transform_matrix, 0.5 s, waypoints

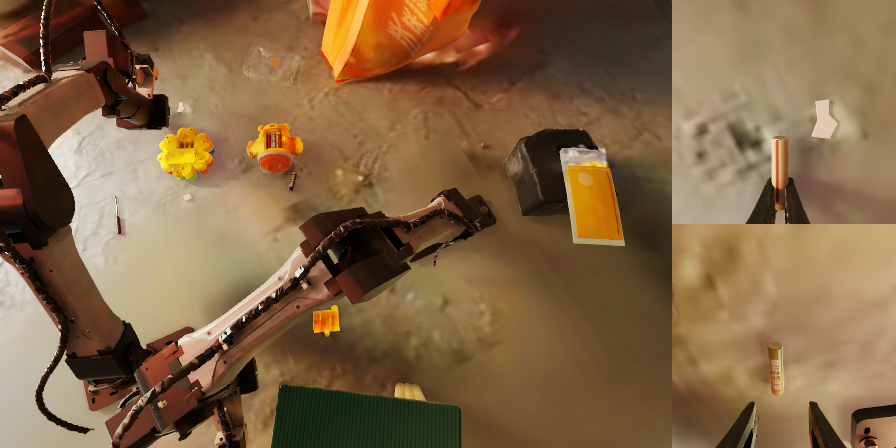R -79 155 36, 1 0 -100, 20 98 0, 37. L 480 136 16, 32 -15 -93, -42 -91 0, 9. Camera -122 -20 701, 30 -13 -94, -42 -91 -1
right matrix: -0.981 0.196 0.008 -0.079 0.196 0.981 -0.004 0.155 -0.008 -0.002 -1.000 0.036; gripper: 0.037
left matrix: 0.848 -0.419 0.325 0.480 -0.392 -0.908 -0.148 0.136 0.357 -0.002 -0.934 0.016; gripper: 0.009

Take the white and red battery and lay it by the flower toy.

right matrix: -0.981 0.192 0.005 -0.084 0.192 0.981 -0.010 0.151 -0.007 -0.009 -1.000 0.011; gripper: 0.038
left matrix: 0.853 -0.410 0.323 0.483 -0.386 -0.912 -0.140 0.138 0.352 -0.005 -0.936 0.011; gripper: 0.000
